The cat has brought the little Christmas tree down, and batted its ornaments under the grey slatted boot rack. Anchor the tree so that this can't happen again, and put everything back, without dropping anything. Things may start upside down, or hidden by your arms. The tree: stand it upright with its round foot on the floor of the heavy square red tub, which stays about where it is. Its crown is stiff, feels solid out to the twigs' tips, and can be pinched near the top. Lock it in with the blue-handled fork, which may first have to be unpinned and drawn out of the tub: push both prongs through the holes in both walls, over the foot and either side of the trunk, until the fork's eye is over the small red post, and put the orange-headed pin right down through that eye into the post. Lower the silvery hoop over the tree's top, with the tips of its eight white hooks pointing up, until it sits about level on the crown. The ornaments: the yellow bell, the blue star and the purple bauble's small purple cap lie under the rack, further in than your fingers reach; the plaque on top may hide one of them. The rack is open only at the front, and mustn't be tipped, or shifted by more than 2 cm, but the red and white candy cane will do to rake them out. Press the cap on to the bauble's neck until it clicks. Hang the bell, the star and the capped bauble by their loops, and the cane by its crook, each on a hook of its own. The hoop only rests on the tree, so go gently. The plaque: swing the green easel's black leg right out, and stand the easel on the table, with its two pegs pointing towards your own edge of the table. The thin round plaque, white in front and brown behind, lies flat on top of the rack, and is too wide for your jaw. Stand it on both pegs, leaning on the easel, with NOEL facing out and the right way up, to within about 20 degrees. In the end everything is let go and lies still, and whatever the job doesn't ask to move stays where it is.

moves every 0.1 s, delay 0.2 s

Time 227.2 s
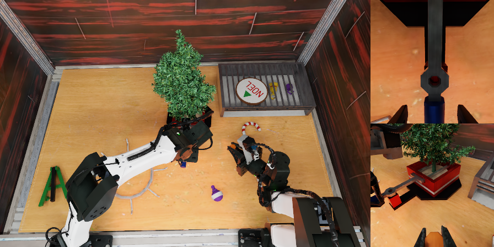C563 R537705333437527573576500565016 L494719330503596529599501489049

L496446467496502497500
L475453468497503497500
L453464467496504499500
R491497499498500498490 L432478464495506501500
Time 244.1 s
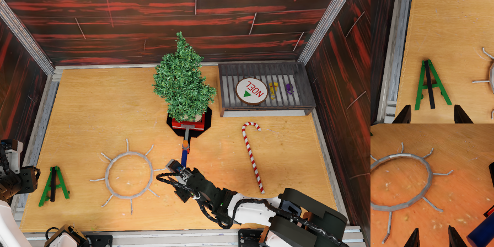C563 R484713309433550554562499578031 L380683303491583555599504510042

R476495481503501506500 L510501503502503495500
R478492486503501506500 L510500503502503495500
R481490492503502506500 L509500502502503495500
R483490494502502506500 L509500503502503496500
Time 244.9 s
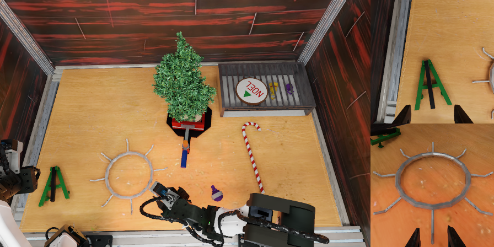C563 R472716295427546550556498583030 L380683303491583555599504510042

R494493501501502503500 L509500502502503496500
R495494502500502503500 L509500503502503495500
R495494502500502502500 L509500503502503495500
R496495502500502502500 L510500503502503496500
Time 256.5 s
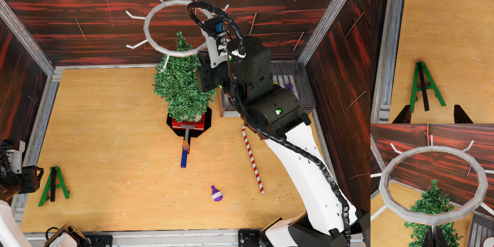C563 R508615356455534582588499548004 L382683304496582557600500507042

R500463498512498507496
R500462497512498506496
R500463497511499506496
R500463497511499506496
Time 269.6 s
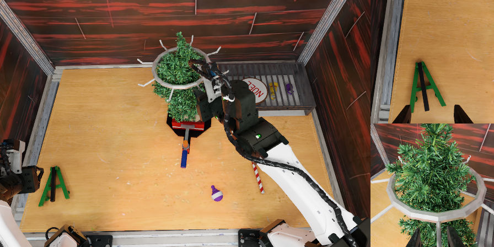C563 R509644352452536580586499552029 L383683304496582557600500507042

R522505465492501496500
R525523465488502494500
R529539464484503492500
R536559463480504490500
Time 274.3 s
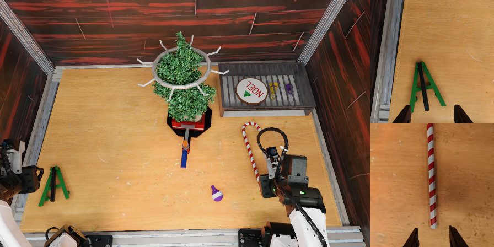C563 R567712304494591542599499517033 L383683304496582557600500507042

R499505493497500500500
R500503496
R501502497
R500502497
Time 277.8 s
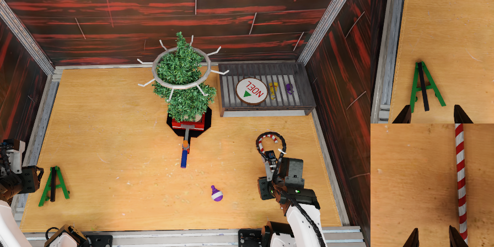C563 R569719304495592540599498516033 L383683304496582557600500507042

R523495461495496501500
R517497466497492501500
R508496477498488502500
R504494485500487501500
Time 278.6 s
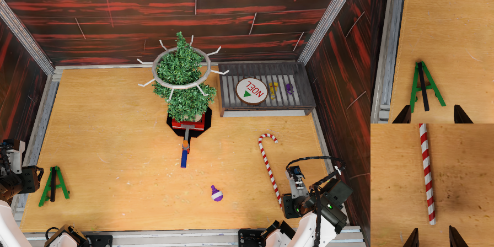C563 R583716288497593536599498513033 L383683304496582557600500507042

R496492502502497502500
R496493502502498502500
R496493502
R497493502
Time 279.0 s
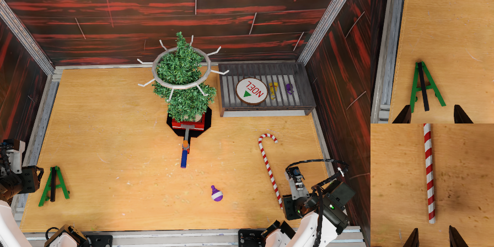C563 R583715288496593536599498517033 L383683304496582557600500507042

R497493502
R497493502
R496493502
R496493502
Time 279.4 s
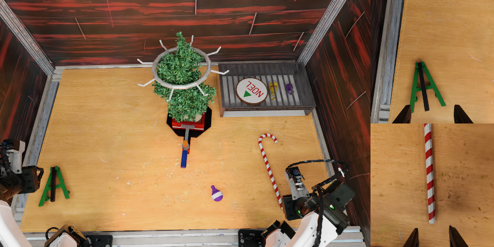C563 R583715288496593536599498517033 L383683304496582557600500507042

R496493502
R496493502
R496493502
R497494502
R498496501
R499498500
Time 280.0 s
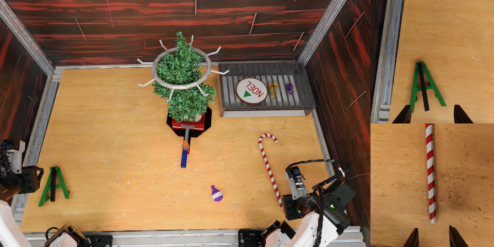C563 R583714288495593537598498517033 L383683304496582557600500507042

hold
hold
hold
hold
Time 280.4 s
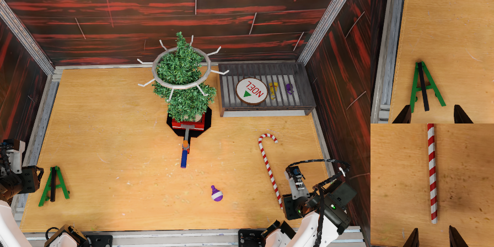C563 R582714289494593537598499518033 L383683304496582557600500507042

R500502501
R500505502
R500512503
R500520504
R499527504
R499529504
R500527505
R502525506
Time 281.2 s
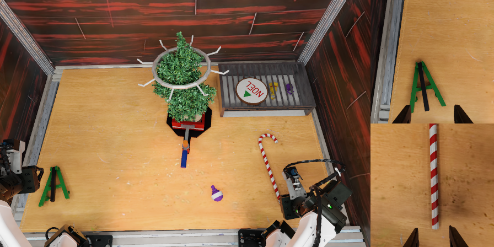C563 R581718289493593537598500519033 L383683304496582557600500507042

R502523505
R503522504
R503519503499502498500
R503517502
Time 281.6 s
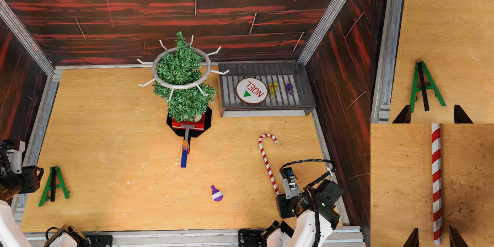C563 R581725291492592537598501520033 L383683304496582557600500507042

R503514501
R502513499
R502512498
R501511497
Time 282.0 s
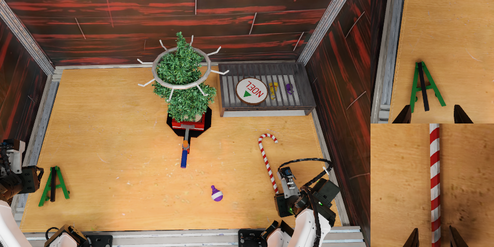C563 R581727293493592538598500520033 L383683304496582557600500507042

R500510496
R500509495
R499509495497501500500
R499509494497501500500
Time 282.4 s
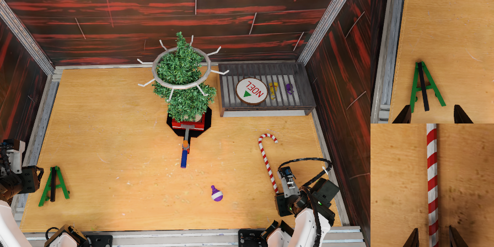C563 R582728293493592539598499520033 L383683304496582557600500507042

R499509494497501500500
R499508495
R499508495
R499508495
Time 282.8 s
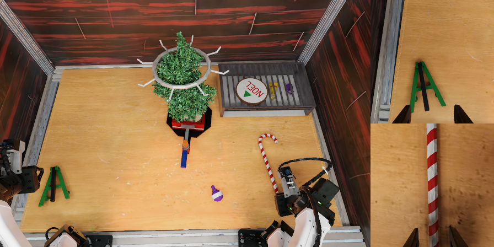C563 R582728293493592539598499520033 L383683304496582557600500507042

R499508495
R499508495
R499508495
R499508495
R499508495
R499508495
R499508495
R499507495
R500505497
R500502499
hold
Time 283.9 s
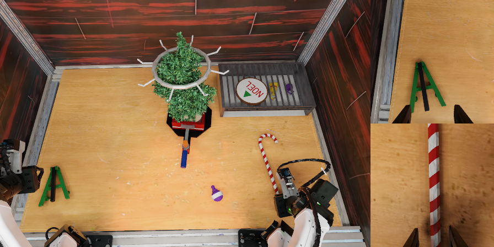C563 R581730292493593537598499519033 L383683304496582557600500507042

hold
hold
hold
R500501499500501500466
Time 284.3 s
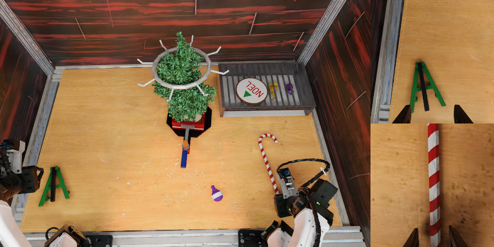C563 R581730292494593537598499519033 L383683304496582557600500507042

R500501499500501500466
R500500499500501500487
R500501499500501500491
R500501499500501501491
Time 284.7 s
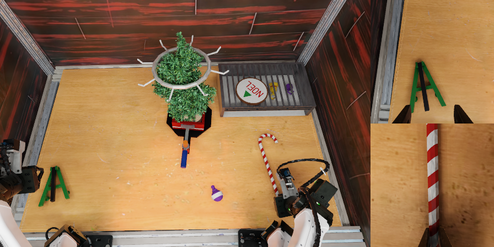C563 R581730292494593537598499519010 L383683304496582557600500507042

R500501499500501501491
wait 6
R499496500
R499492500
R497483501
R496474503
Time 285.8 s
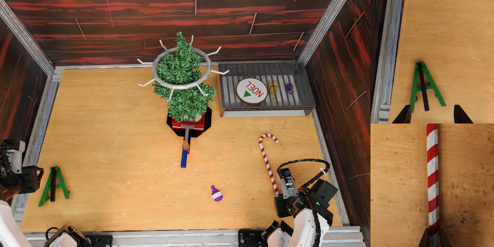C563 R582730292494593537598499518010 L383683304496582557600500507042

R487471514501503500491
R476475524501506500490
R466482530500511502490
R466485533500519502490
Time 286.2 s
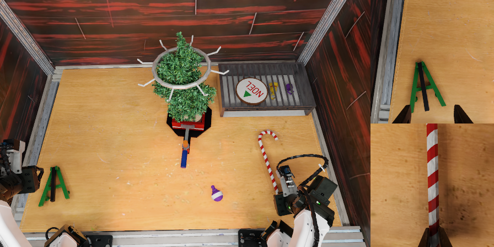C563 R578725294493592538598499520010 L383683304496582557600500507042

R476486535501523501491
R484486538504524499491
R496490535506522499491
R502493531508517498490
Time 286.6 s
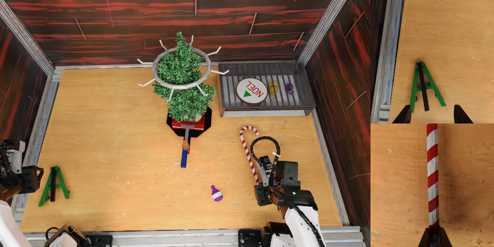C563 R563724301492595531599503517010 L383683304496582557600500507042

R504495527508512498490
R504496524508507498490
R503497520507504498490
R503497517507502498490
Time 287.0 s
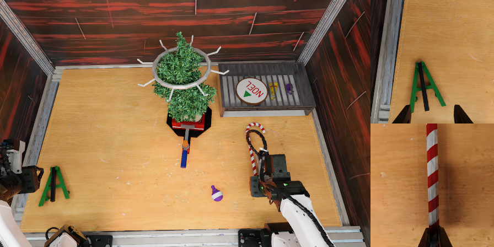C563 R563725304496595532600503504010 L383683304496582557600500507042

R502496514506501498490
R502497511504501498490
R503497509503501498490
R503497508503501498490
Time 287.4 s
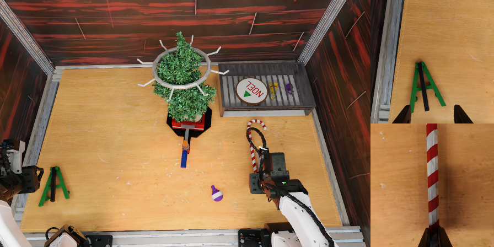C563 R563726307497594535600503502010 L383683304496582557600500507042

R502496508504501498490
R502496508504500498490
R502496507504500498490
R503496507504500498490
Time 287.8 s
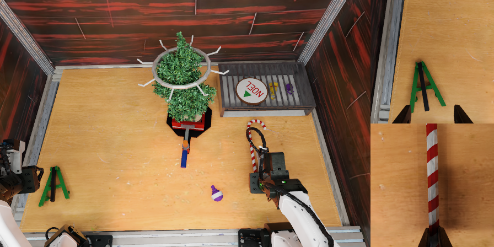C563 R563726307497594535600503502010 L383683304496582557600500507042

R502496507503500498490
R502495507504500498490
R502495508504500498490
R502495508504500498490
R502495507504500498490
R502495507503500498490
R502495507503500498490
R502495507503500498490
R502495507504500498490
R502495507504500498490
R502495507503500498490
R502496507503500498490
R502496507503500498490
R502495507503500498490
R502496507503500498490
R502496507503500498490
R502496507503500498490
R502495507503500498490
R502496507503500498490
R502496507503500498490
R502496507503500498490
R502496506503500498490
R502496506503500498490
R502496506503500498490
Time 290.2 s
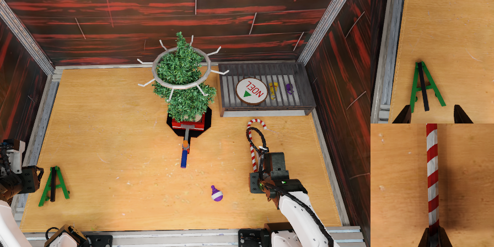C563 R563726308497594535600502502010 L383683304496582557600500507042

R502496506503500498490
R502496506503500498490
R502496506503500498490
R501496505
R500497504
R500497503
R500498502
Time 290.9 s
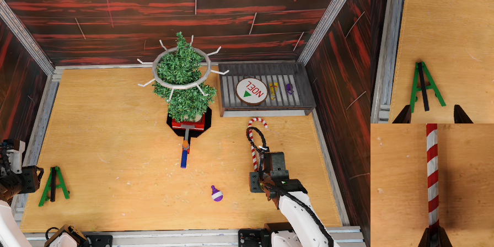C563 R563725309498593537600501502010 L383683304496582557600500507042

R500498502
R500498502
R500498502
R500498501
R500498508
R500498513
R500498528
R501494541
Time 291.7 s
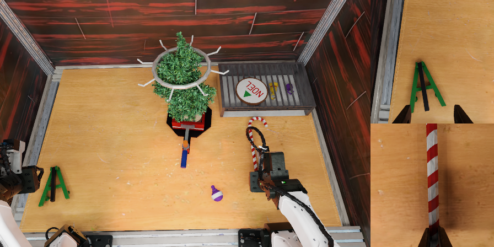C563 R563726309499593537600501502010 L383683304496582557600500507042

R501491553504500501490
R501490556506500501490
R501491555505499501490
R500493553505499501490
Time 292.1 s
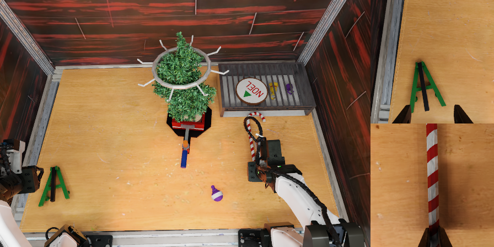C563 R563726319499594534600500501010 L383683304496582557600500507042

R500494552504499501490
R500495551504499501490
R500495546503499501490
R500496542503499501490
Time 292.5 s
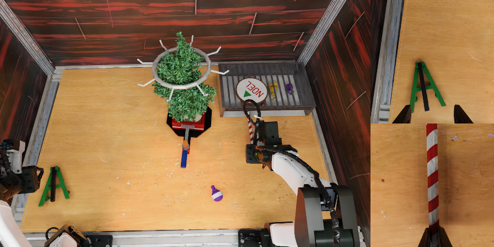C563 R563726335499593537600500501010 L383683304496582557600500507042

R500497537
R500498535
R500498532
R501498530
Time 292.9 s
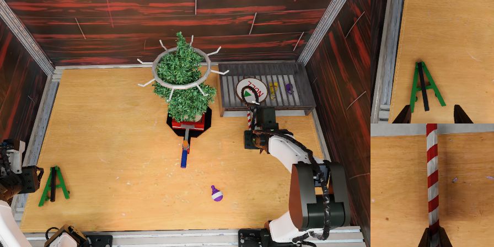C563 R563725348499592539600500501010 L383683304496582557600500507042

R501499525
R501501521
R501502516
R501502513
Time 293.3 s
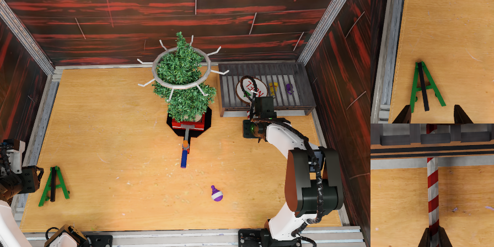C563 R563724358499591541600500501010 L383683304496582557600500507042

R501502509
R501502507
R501503505
R501503504
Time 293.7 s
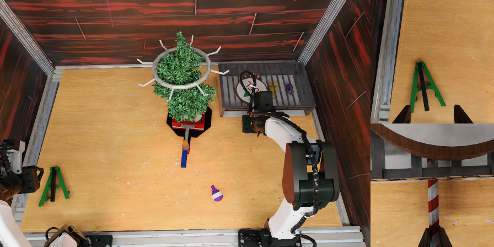C563 R563724362500591541600500501010 L383683304496582557600500507042

R501503502
R501502501
R501508501496499500490
R501514502495499500490
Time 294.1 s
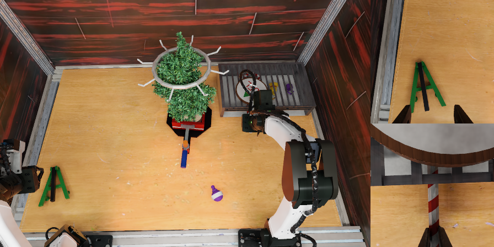C563 R563724363500591541600500501010 L383683304496582557600500507042

R500516502494498501490
R500515501494498501490
R500508501496499501490
R501503501
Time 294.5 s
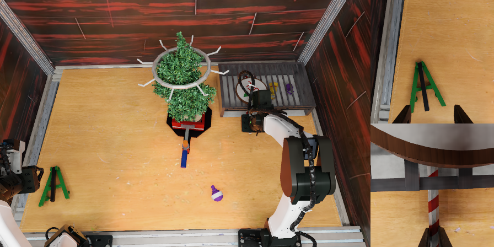C563 R563727363500593537600500501010 L383683304496582557600500507042

R501502496498498501490
R501502491498498501490
R502503479498496501490
R503503468498496501490
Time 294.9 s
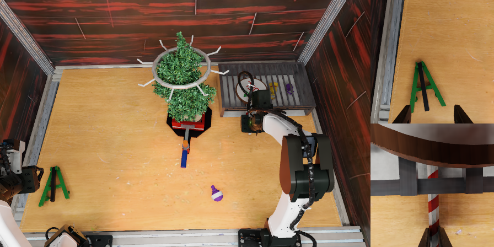C563 R563728363500593536600500501010 L383683304496582557600500507042

R503500460498495501490
R502500459498494501490
R502501460499493501490
R502501461499493501490
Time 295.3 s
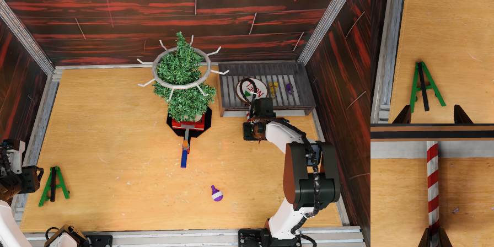C563 R564729354500594535600499504010 L383683304496582557600500507042

R501501461499493502490
R501500462499493502490
R501500462499493502490
R500501462499493501490
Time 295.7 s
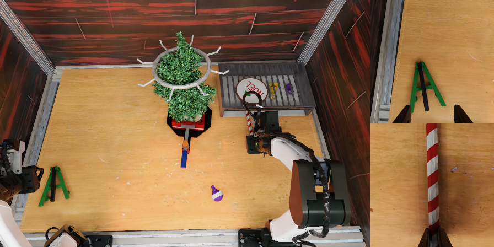C563 R566729341498594535600499508010 L383683304496582557600500507042

R501501462499492501490
R501501462499492501490
R505501462499490502490
R506501462498488502490
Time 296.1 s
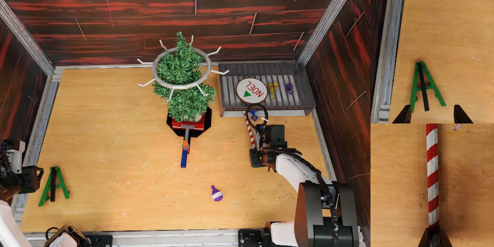C563 R567729330497594535599499513010 L383683304496582557600500507042

R509502462498485502490
R509503462497482502490
R508504462497480502491
R506504463497479502491
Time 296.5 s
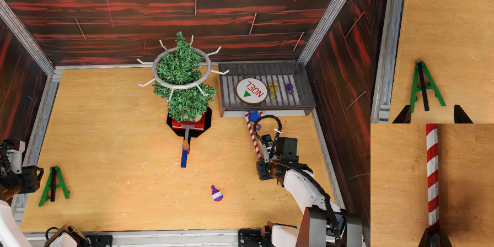C563 R572728320495593536598498520010 L383683304496582557600500507042

R503504465497480502491
R500503468497480503491
R497503473497482504491
R495503476498484505491
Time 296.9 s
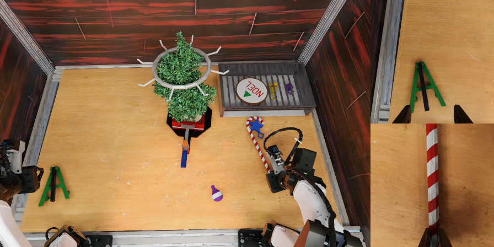C563 R578729311492594534595496532010 L383683304496582557600500507042

R493503480498487505490
R491502483499489505490
R489502487499491505490
R489502489499493505490
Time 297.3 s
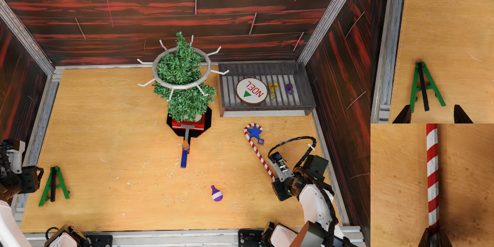C563 R581729305489594532590495543010 L383683304496582557600500507042

R489502491499495506490
R489502493499496506490
R488502495499497506490
R486502498500497507490
